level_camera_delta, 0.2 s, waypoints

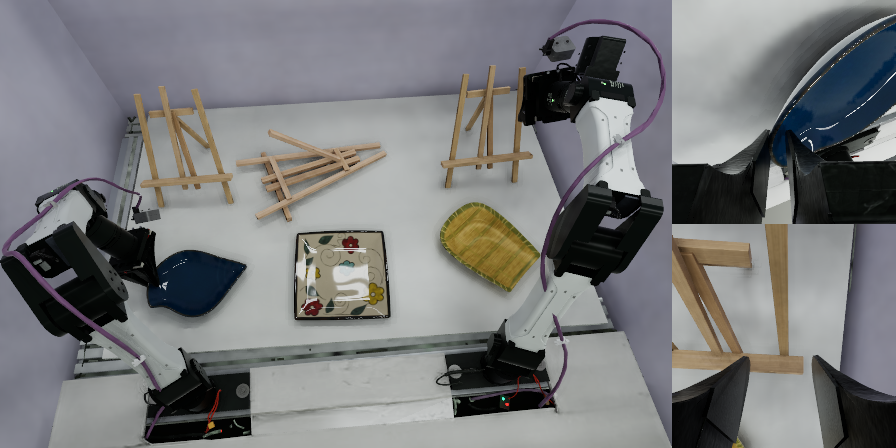R 432 673 635, -6 67 74, 99 -8 15, 50. L -417 838 301, 33 94 -8, 94 -33 1, 12. Camera 884, -1 88 47, 100 1 0

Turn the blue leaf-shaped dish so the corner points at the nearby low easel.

R500500500500500500501 L491499503507463506488
